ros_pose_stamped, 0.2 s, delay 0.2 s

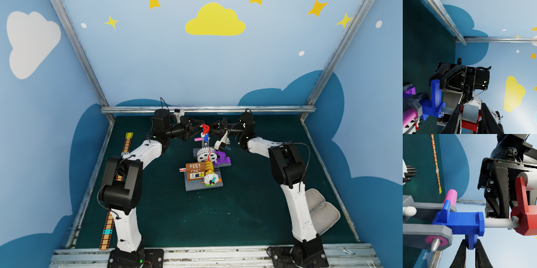R 504 30 185, 7 100 3, -7 -2 100, 12. L 476 58 239, 39 -91 -16, 6 -15 99, 24. Camera -112 78 906, 63 -3 -78, -2 -100 2
right_pose: {position: {x: 0.5037, y: 0.0298, z: 0.1852}, orientation: {x: 0.002, y: 0.698, z: 0.715, w: 0.050}}
right_gripper: {position: 0.0121}
left_pose: {position: {x: 0.4755, y: 0.0585, z: 0.2390}, orientation: {x: 0.745, y: 0.153, z: 0.133, w: 0.635}}
left_gripper: {position: 0.0237}

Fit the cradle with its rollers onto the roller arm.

right_pose: {position: {x: 0.5044, y: 0.0304, z: 0.1871}, orientation: {x: -0.007, y: 0.697, z: 0.713, w: 0.072}}
right_gripper: {position: 0.0000}
left_pose: {position: {x: 0.4766, y: 0.0583, z: 0.2315}, orientation: {x: 0.749, y: 0.164, z: 0.132, w: 0.629}}
left_gripper: {position: 0.0000}
